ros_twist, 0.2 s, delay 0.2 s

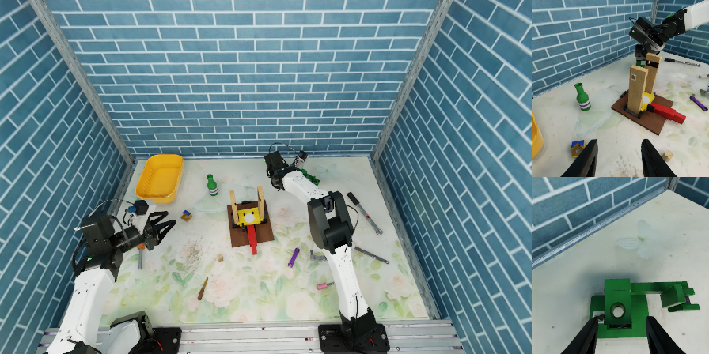R 562 -193 86, 61 -50 -62, -64 -77 1, 45. L 287 242 226, 68 -69 -27, -71 -70 1, 40. Camera -126 -45 914, 64 -1 -77, -2 -100 0

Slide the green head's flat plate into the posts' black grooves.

right_twist: {linear: {x: 0.010, y: -0.013, z: -0.014}, angular: {x: 0.00, y: 0.00, z: 0.00}}
right_gripper: {position: 0.046}
left_twist: {linear: {x: 0.000, y: 0.000, z: 0.002}, angular: {x: 0.00, y: -0.01, z: 0.00}}
left_gripper: {position: 0.041}
